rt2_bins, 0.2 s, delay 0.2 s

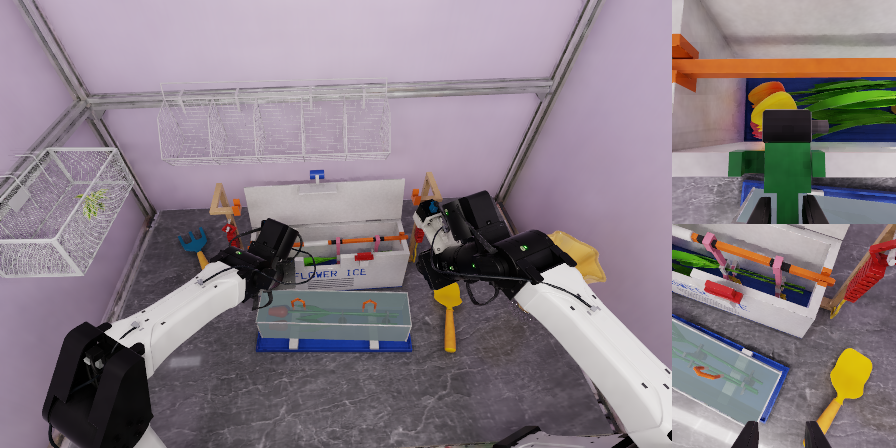R 320 -185 252, 54 21 -81, 37 -93 0, 29. L 391 130 139, 56 0 -83, 2 -100 1, 20. Camera -62 11 809, 67 -3 -74, -5 -100 -1

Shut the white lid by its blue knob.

0 128 128 128 128 128 128 171 128 128 128 128 128 128 91
